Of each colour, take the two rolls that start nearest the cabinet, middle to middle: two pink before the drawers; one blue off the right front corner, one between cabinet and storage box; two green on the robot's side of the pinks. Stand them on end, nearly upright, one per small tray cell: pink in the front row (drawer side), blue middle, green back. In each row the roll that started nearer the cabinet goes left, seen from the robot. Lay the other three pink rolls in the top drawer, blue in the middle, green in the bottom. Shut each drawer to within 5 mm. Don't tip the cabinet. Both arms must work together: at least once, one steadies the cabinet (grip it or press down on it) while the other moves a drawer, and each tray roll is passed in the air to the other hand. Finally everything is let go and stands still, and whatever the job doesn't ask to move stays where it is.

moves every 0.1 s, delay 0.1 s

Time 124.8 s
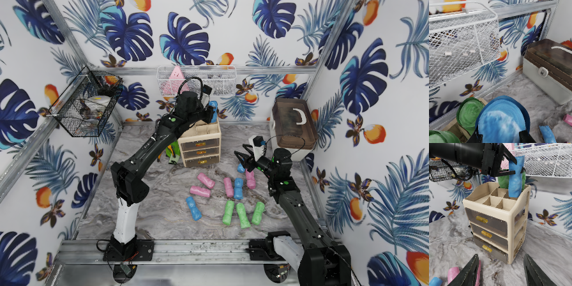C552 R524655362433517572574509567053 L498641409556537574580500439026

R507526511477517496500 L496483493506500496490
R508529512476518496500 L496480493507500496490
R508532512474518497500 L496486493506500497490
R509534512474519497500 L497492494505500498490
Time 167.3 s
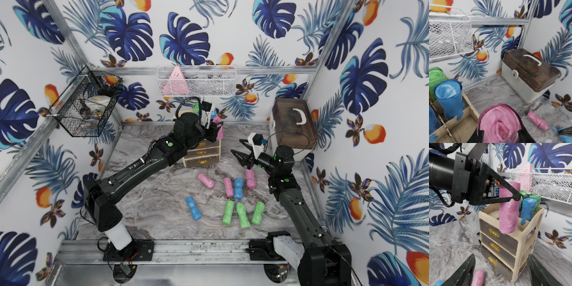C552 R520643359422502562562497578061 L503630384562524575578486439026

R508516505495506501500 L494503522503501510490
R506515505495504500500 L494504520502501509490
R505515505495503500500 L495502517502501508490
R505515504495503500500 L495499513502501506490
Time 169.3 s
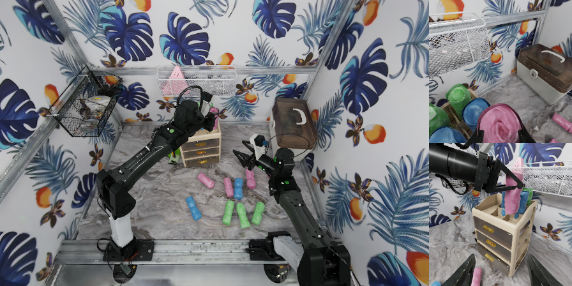C552 R522647360425504566566501575061 L499633396557529577581499441026

L499497502
L499497502
L499497502
L499497501
L499496501
L499497501
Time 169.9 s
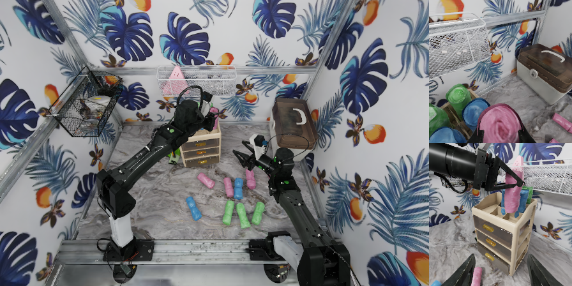C552 R522647360425504566566501575061 L499633396557529577581499441026

L499497501
L499498501
L499498501
L499497501
L499498502
L499498502
L499498502
L499498501
L499498501
L499498501
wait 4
R498508499497500496500 L500502501
R496516498494500493500 L501505501
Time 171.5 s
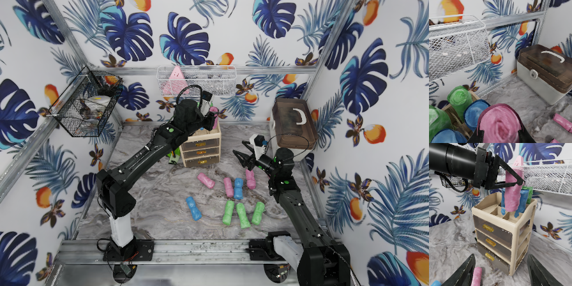C552 R522648360425505566566502575061 L499632396557528577580500440026

R490528495489500487500 L502510502
R485534493486500483500 L502515502
R481537491485499479500 L502520502
R482542491484500477500 L502524502
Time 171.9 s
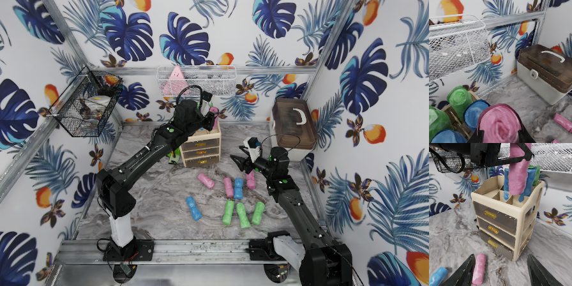C552 R518657358426523564566503575061 L499635397557529577580500440026

R483546492482501476500 L501521501500500501490
R483549491481501475500 L501517501
R484547490481501475500 L501516501
R485545490482501475500 L501518500
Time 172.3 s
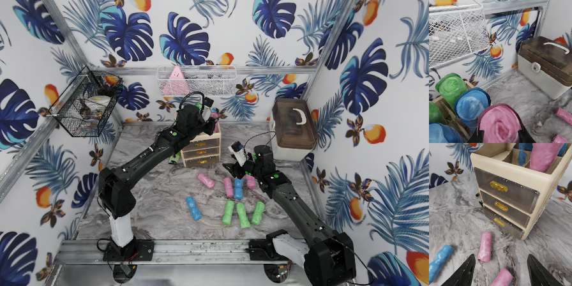C552 R510671355434551555565503576061 L500642397557531576580501440026

R485543490483501476500 L500516499501500499490
R485542490483501476500 L500510499
R486541491483501477500 L499504499
R487538492484502478500 L499504498
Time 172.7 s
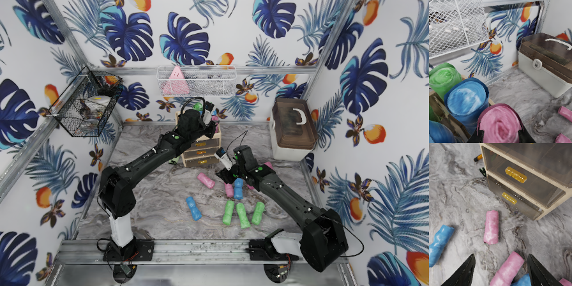C552 R503685352448574542564502577061 L500646398557530576580501440026

R493527494488502484500 L498504497
R494522494490502486500 L498504497
R495518495491502488500 L498504497
R491516496491501489500 L498504497
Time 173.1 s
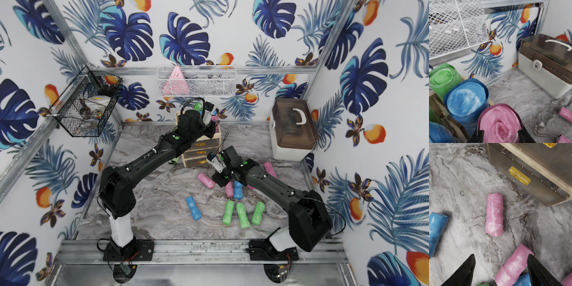C552 R500693350461586533565500576061 L500646398557530576580501440026

R492516495492501491500 L498505497
R495512495493501492500 L498504497
R496510495494500494500 L498504497
R496508497495500495500 L498504496
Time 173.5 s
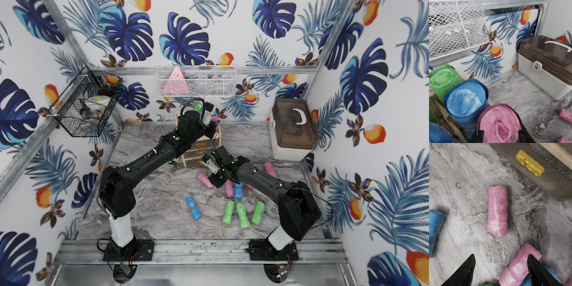C552 R498698350469591527566500576061 L500646398557529577580501440026

R495508497495500495500 L498504497
R494509496495500495500 L498504497
R494508496495499495500 L498504496
R496506496496499496500 L498504496
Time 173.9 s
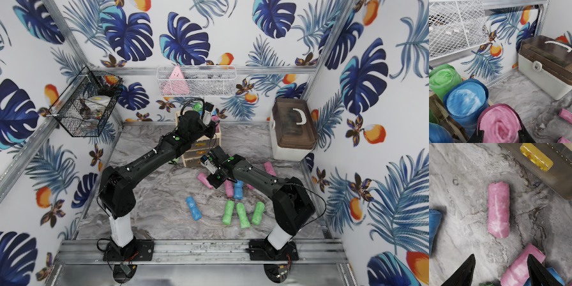C552 R497701349473593524566500575061 L500646398557529577580501440026

R497503497497500497500 L498504496
R498502497 L498504497
R497501497 L498504497
R497501497 L498504497
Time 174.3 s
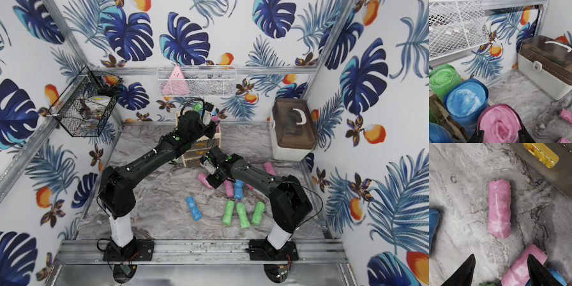C552 R497701349474594523566500575061 L500646398557528577580501440026

R497501497 L498504497
R497501497 L498504497
R497501497 L498504497
R497501498 L498504497
R498500499 L499504498
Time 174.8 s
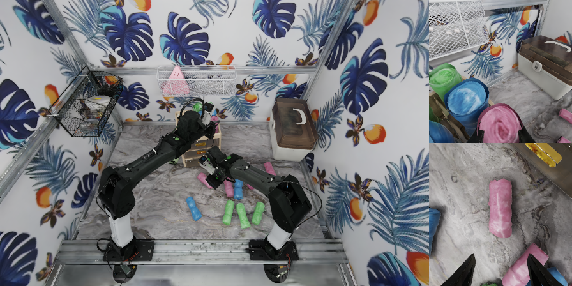C552 R497702349475594522566500575061 L500646398557528577580501440026

L499504498
L499504498
L499504498
L499504498
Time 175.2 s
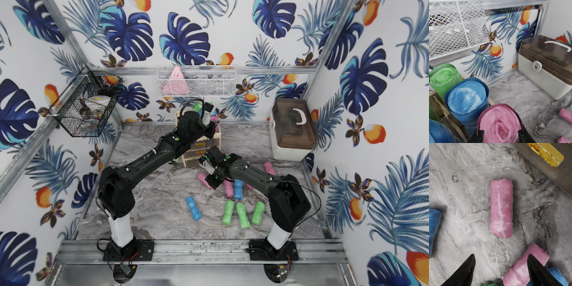C552 R497701349475595521566500575061 L500646397557528577580501440026

L499504499
L499504499
L500504499
L499504499
L499503499
L500504499
L500504499
L499504499
L499503499
L499504499
L499503499
L500504499
R499502501502499502500 L499504499498499501518
R498505502504499504500 L499504499498499501518
R495512505507499508500 L499503499498499501515
R494518507510499512500
R489520512511499512500 L501495500
